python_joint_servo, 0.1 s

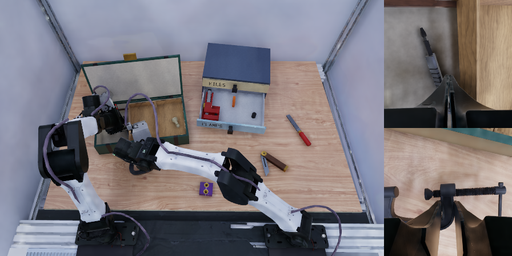R joints 70 140 126 -54 30 43, 242 178 62, 58 13 -81, 34 -94 9, 17. L joints 10 105 55 -2 26 -14, 408 293 28, 61 -34 -72, 8 -87 48, 0. Camera -176 13 974, 52 2 -85, 1 -100 -1
right.servo_j([1.226, 2.446, 2.194, -0.940, 0.521, 0.751])
right.gripper.move(0.017)
left.servo_j([0.166, 1.834, 0.953, -0.033, 0.455, -0.240])
left.gripper.move(0.000)

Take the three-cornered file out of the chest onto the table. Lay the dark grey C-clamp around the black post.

right.servo_j([1.129, 2.313, 2.373, -1.172, 0.432, 0.574])
right.gripper.move(0.000)
left.servo_j([0.198, 1.825, 0.964, -0.060, 0.401, -0.222])
